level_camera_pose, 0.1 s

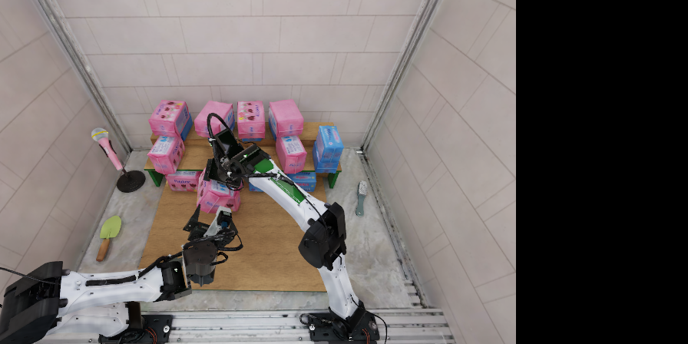R -139 628 495, -48 79 39, -86 -50 -4, 67. L -136 632 364, 2 8 100, -86 -51 6, 92. Camera 860, -1 77 64, 100 1 0
R465657374452579539414450496067 L466658341502508600414449506092

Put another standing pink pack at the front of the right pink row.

R465655372450578537414453482025 L457657333502511599414450507093
